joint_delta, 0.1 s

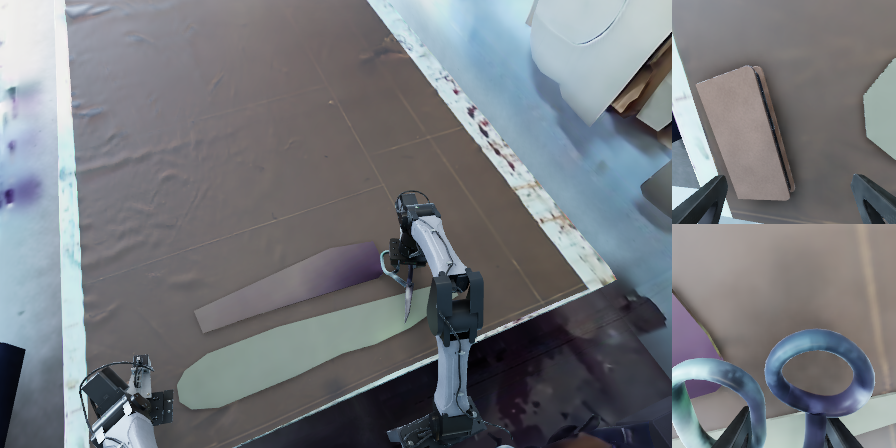R joints -13 130 110 -74 1 12, 413 -326 57, -6 2 -100, -42 -91 1, 48. L joints 29 92 62 -40 -7 43, 296 420 88, 23 27 -94, -19 -93 -31, 91. Camera 68 22 1063, 47 -18 -86, -36 -93 0

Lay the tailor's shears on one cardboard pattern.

R540498529496494664494 L559584596434542469501
